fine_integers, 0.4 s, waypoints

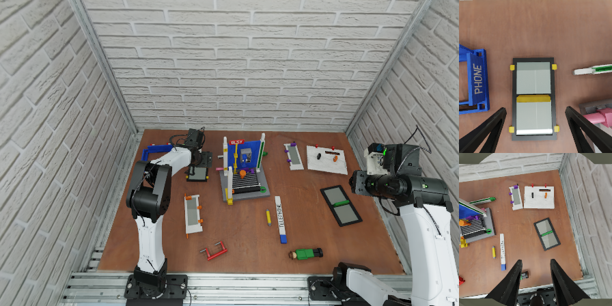R 248 -339 291, 56 -7 -83, -15 -99 -1, 42. L 494 211 59, 50 -1 -87, -2 -100 0, 88. Camera -121 68 897, 62 0 -78, 1 -100 1
24836,-33943,29064,29622,-2198,9102,4220,49394,21112,5937,30286,-339,8042,8839

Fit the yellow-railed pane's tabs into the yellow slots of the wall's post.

24845,-33944,29102,29622,-2198,9102,4302,50613,21720,2124,30309,-214,8045,8840
